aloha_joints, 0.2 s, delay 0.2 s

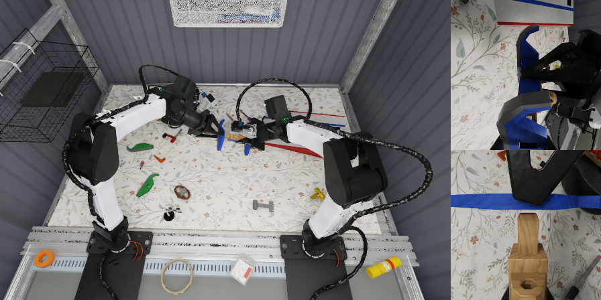R joints 20 94 58 -17 -39 -64, 337 -72 117, 23 75 -62, 94 -2 33, 22. L joints -27 108 86 -43 48 -20, 326 -1 159, -8 -79 -61, -28 -57 77, 33. Camera -189 -47 818, 56 3 -83, 3 -100 -1
[-0.471, 1.878, 1.495, -0.744, 0.838, -0.343, 0.35, 0.349, 1.635, 1.009, -0.292, -0.673, -1.124, 0.23]

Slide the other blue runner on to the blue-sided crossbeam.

[-0.474, 1.888, 1.503, -0.736, 0.839, -0.349, 0.00, 0.349, 1.635, 1.009, -0.292, -0.673, -1.124, 0.00]
